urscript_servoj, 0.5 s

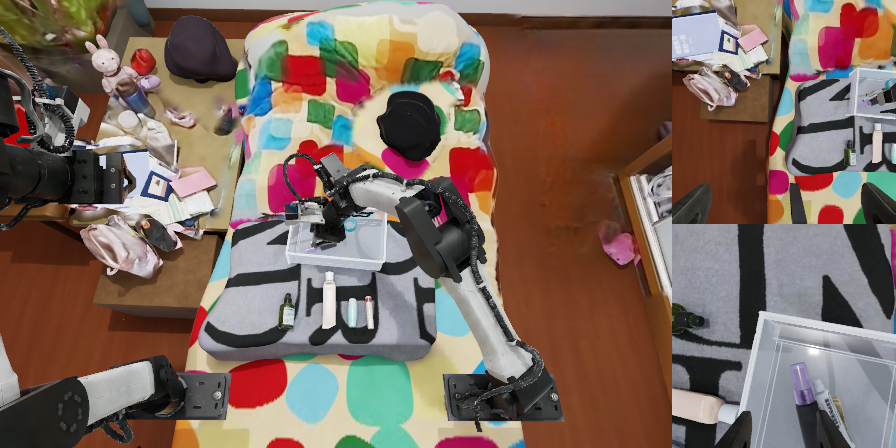R joints 36 149 108 -39 -30 -56, 366 56 107, -16 49 -86, 99 11 -12, 40. L joints 14 77 98 -84 6 12, 273 357 493, 48 0 -88, 1 -100 1, 94. Camera -32 7 964, 45 0 -89, 0 -100 1
servoj([0.6258, 2.6028, 1.8877, -0.6757, -0.5170, -0.9722]) # right
rq_move(145) # right
servoj([0.2357, 1.3396, 1.7182, -1.4671, 0.1108, 0.2018]) # left
rq_move(0) # left

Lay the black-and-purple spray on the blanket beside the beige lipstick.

servoj([0.5991, 2.7342, 2.0918, -0.7932, -0.6820, -1.2309]) # right
rq_move(143) # right
